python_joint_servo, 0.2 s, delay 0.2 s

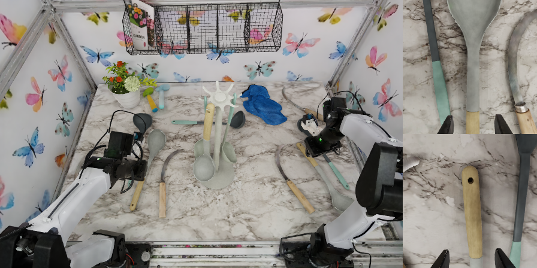R joints -11 99 68 -51 1 -26, 331 -363 73, 15 -2 -99, 27 -96 6, 43. L joints -11 67 39 -34 1 2, 268 259 88, 45 -8 -89, -22 -98 -2, 35. Camera -106 31 835, 56 1 -83, 0 -100 -2
right.servo_j([-0.191, 1.727, 1.190, -0.883, 0.022, -0.445])
right.gripper.move(0.043)
left.servo_j([-0.188, 1.166, 0.675, -0.592, 0.009, 0.039])
left.gripper.move(0.035)

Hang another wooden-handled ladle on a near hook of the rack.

right.servo_j([-0.199, 1.777, 1.203, -0.879, 0.027, -0.486])
right.gripper.move(0.045)
left.servo_j([-0.186, 1.166, 0.674, -0.588, 0.015, 0.041])
left.gripper.move(0.036)
